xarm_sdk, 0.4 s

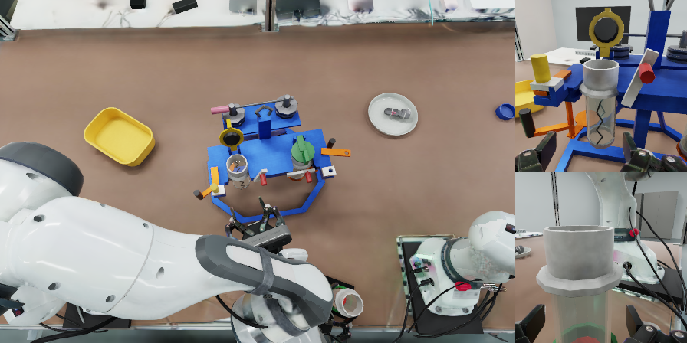R -102 -198 95, 49 -86 -17, -87 -49 -1, 84. L 136 74 243, 88 34 -32, 36 -93 -1, 70. Camera -14 30 934, 33 2 -94, 0 -100 -2
right.set_servo_cartesian([-101.9, -198.1, 95.3, -178.1, -80.1, -62.3])
right.set_gripper_position(842)
left.set_servo_cartesian([136.0, 73.6, 243.4, -178.6, -71.0, 19.7])
left.set_gripper_position(702)

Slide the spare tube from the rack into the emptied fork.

right.set_servo_cartesian([-101.8, -197.9, 95.5, -178.0, -80.1, -62.3])
right.set_gripper_position(847)
left.set_servo_cartesian([157.6, 73.0, 236.7, -179.9, -71.9, 19.4])
left.set_gripper_position(701)
